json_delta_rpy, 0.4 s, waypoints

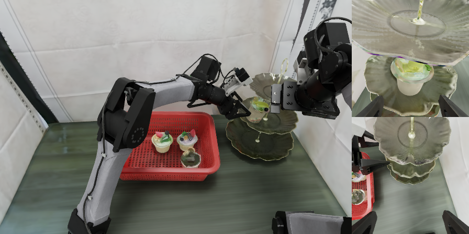R 224 -262 310, 57 -9 -82, -17 -99 -1, 92. L 393 -199 186, 8 -89 -45, -99 -11 5, 75. Camera -236 34 679, 76 -1 -65, -1 -100 0

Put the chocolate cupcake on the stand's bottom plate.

{"right": {"position": {"x": -21.3, "y": -34.1, "z": 9.0}, "rotation": {"roll": -1.6, "pitch": -7.3, "yaw": -2.4}}, "left": {"position": {"x": -27.6, "y": 72.5, "z": 29.9}, "rotation": {"roll": 0.3, "pitch": -0.8, "yaw": -6.1}, "grip": 0.82}}
